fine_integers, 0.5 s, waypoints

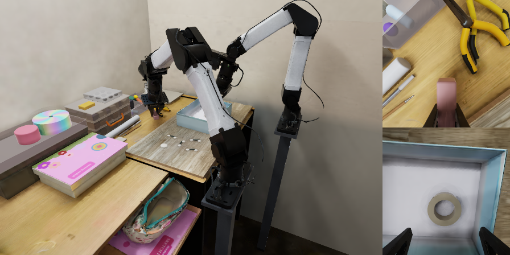R 292 -109 70, 28 5 -96, 22 -98 1, 89. L 481 77 30, 27 -14 -95, -47 -88 0, 22. Camera -251 718 489, 55 -68 -48, -77 -63 0
29169,-10911,7030,-30685,-3426,-4472,8877,48130,7679,2984,29416,-7325,4682,2158

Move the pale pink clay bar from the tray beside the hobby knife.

30417,-10294,1692,-30601,-3418,-4626,8746,47640,7804,-243,29443,-7365,4322,0
